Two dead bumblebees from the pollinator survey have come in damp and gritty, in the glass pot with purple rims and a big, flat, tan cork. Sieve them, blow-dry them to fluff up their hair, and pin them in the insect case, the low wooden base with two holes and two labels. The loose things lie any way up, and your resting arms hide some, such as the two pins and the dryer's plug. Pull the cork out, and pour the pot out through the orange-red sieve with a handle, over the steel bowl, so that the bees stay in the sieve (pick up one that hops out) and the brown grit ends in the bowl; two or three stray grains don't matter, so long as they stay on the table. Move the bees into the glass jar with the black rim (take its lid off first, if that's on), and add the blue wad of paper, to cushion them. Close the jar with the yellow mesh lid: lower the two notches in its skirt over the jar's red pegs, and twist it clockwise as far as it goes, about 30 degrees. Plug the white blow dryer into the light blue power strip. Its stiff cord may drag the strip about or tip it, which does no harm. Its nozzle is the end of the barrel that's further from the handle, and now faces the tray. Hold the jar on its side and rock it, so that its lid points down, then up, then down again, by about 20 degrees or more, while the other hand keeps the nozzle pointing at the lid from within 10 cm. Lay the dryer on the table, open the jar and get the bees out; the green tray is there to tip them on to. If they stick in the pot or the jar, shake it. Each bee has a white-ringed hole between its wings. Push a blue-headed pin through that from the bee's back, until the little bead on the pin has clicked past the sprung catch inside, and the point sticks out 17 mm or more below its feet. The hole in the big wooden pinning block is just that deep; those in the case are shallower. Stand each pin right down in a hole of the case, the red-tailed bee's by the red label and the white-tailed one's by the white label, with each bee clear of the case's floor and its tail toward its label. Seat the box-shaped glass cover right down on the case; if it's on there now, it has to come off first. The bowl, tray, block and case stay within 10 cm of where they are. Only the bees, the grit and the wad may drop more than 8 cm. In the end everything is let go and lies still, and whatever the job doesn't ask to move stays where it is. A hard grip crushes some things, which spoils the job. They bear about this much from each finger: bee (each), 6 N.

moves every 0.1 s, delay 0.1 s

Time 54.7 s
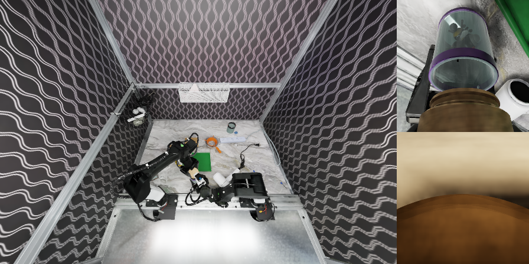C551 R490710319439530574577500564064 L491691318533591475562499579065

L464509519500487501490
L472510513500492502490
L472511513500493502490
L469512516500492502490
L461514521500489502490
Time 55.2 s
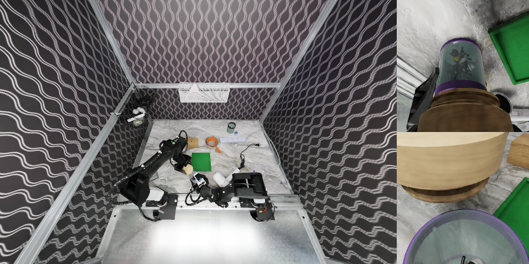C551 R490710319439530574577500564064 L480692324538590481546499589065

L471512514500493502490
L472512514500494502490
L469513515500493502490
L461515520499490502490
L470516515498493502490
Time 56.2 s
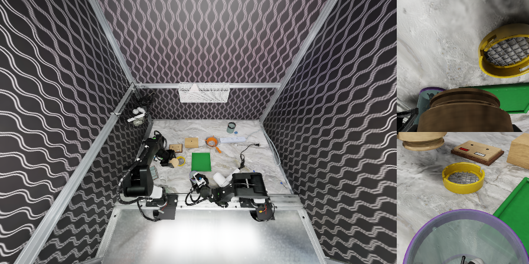C551 R490710319439530574577500564064 L455697338543590494512501599065

L468511525502492503490
L460512529501489503490
L468511524501493503490
L468512522501493503490
L466512523501491503490
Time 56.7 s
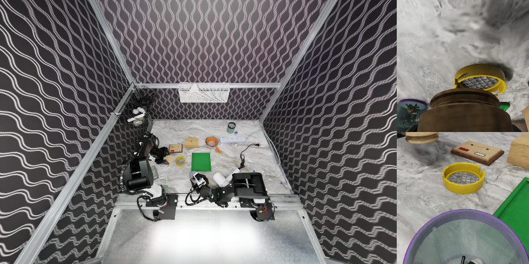C551 R490710319439530574577500564064 L443699346544590501497501600065

L458514527501488503490
L467513522500492503490
L468513521500491503490
L465513522500490503490
L457514526499486502490
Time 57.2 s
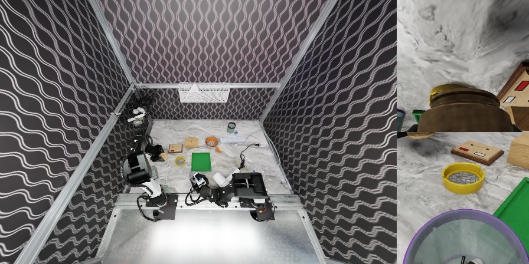C551 R490710319439530574577500564064 L432701353543590508483499599065

L466513521499489502490
L468514521499489502490
L469515520499489502490
L464516522499488502490
L468516519499490502490
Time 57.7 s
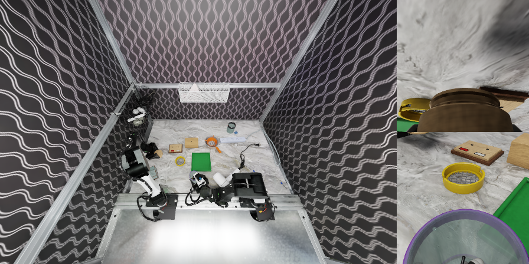C551 R490710319439530574577500564064 L419703360541590515467499594065

L479521513499493501490
L487524508499496501490
L491527506
L493528503
L495527501497499500490
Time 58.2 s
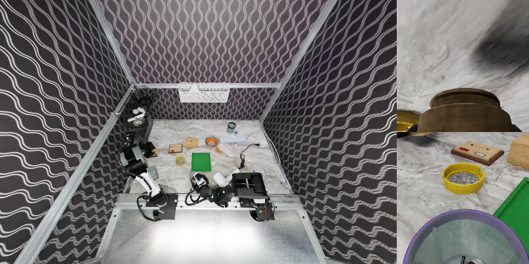C551 R490710319439530574577500564064 L413707365538590519460497592065

L496525499497499500490
L497524499
L498525497
L498525497
L498523497
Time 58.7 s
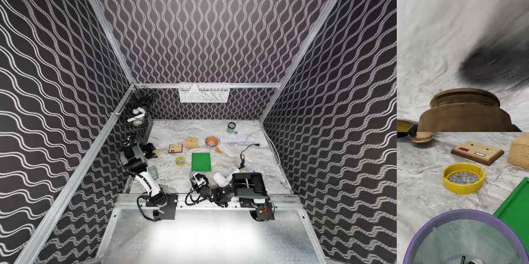C551 R490710319439530574577500564064 L413711365538590520459497591065

L497520498
L497517498
L497516498
L498516497497500500490
L498516497497500500490
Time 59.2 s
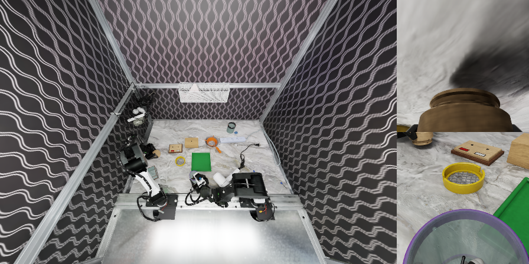C551 R490710319439530574577500564064 L413713365538590520459497591065

L498514497497500500490
L498509498
L497503500
L498501499
hold
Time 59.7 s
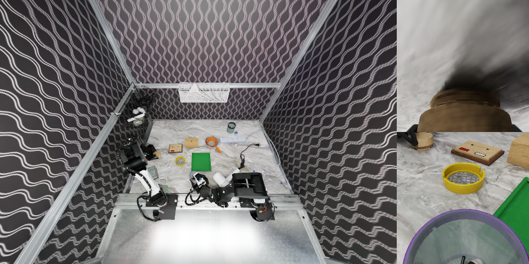C551 R490710319439530574577500564064 L413716364539590518459499591065

hold
hold
hold
hold
hold
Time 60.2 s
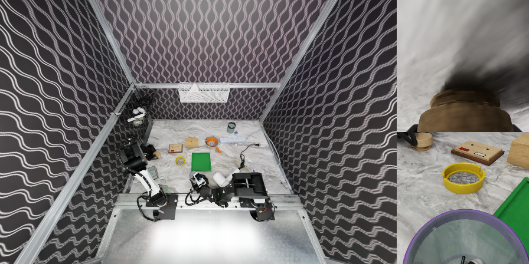C551 R490710319439530574577500564064 L413717364538591518459500591065

R502491498 L500499500500500500528
R503482497 L500499500500500500528
R505470499501496495490 L500499500500500500520
R506461502501493492490
R510461509501488485490 L499486493
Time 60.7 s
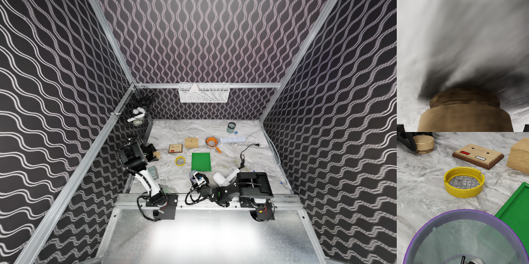C551 R490704318438530572576499565064 L413717364538591517459500591092

R514468515501485480490 L497472486
R519477524501483475490 L489460489
R523484527501480473490 L483449497
R524491527501480474490 L486459504502502502500
R523495524500481477490 L495474501
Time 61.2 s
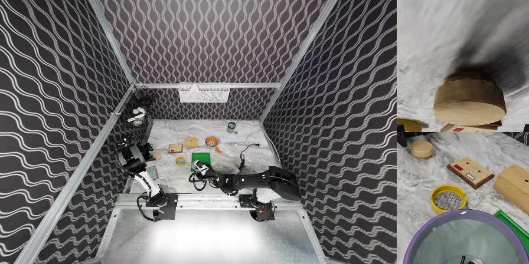C551 R497688330435541564565486575064 L408708362538591518457500590092

R520496521499481480490 L504489495
R513497511499484485490 L504492496
R513494513500485488490 L502492499
R515492517500485490490 L501492500
R517489524500485491490 L500493502
